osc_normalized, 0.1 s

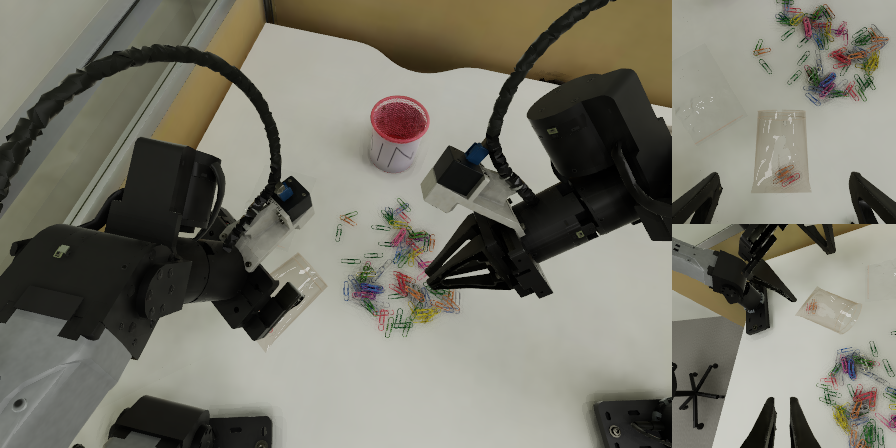R 155 23 199, -21 77 -60, 88 -11 -46, 13. L 189 204 134, 29 -41 -86, -77 -64 4, 92. Camera 25 143 592, 44 -4 -90, -4 -100 2

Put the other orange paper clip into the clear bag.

[0.000, 0.000, 0.000, 0.000, 0.000, 0.000, 0.74, 0.000, 0.000, 0.000, 0.000, 0.000, 0.000, -1.00]
